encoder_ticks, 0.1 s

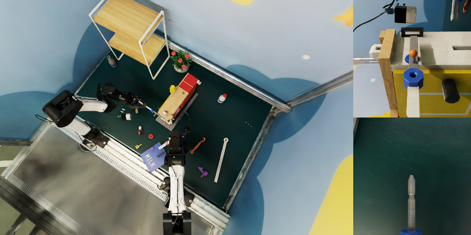R joints 35 74 39 -26 13 25, 267 -172 72, 52 5 -85, 11 -99 1, 13. L joints -8 98 28 68 68 93, 301 99 157, 21 -98 -1, 0 1 -100, 10. Camera 183 -180 1007, 18 11 -98, 53 -84 1
2444,2885,2488,1747,2201,2328,13,1953,3160,2364,2824,2823,3104,10

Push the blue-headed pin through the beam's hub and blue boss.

2655,2870,2610,1479,2407,2632,0,1953,3160,2364,2824,2823,3104,0
